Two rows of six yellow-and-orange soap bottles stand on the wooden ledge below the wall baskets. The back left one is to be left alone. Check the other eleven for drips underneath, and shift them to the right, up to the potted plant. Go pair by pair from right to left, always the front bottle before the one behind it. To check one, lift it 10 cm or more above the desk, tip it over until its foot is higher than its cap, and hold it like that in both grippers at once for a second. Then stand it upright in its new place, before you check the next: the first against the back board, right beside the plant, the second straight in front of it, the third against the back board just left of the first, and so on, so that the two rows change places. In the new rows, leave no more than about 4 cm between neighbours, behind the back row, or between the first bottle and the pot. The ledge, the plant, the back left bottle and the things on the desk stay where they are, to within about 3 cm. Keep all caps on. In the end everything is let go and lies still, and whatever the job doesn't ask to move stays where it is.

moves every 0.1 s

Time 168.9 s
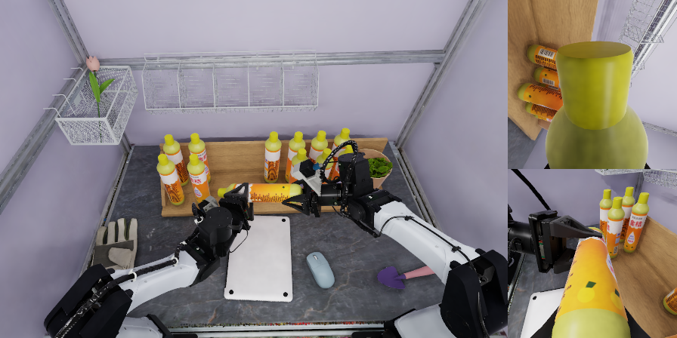C551 R517663366407531520523506597041 L495667373537512592478405521046

R497489501505499502490 L501502499
R497490501505499502490 L502503499
R498491500504499502490 L502503498
R498492500504499502490 L503504498
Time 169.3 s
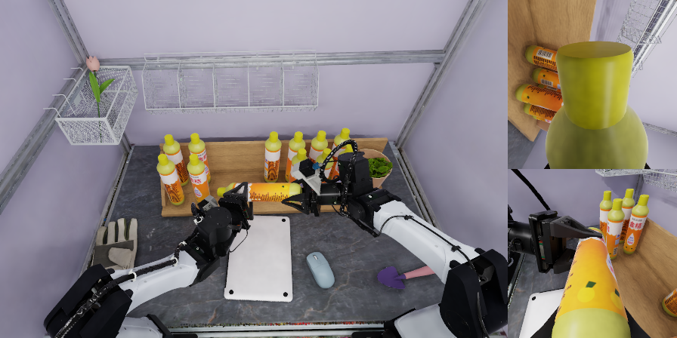C551 R516662366407531520523505597041 L494667373537511592478405520046

R498492500504499502490 L503504498
R498492500503499502490 L503504499
R498493500503499501490 L503504499
R499493500503499501490 L503504498
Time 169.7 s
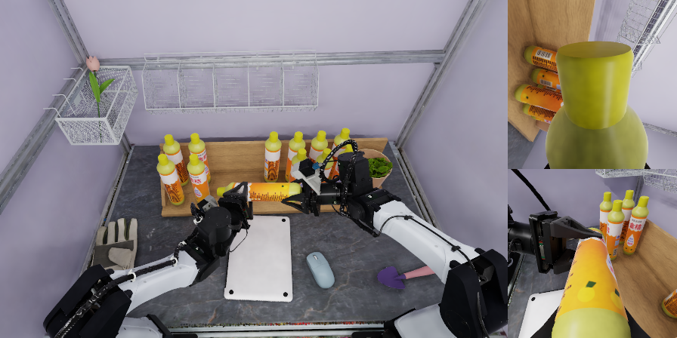C551 R516662366407530520523505597041 L494666373537511592478405520046

R499494500503499501490 L503505498
R499494500 L503505499
R499495500 L503505499
R499495500 L503505499
R499495500 L503506498
R500496500 L503506498
R500496500502500501536 L503506498
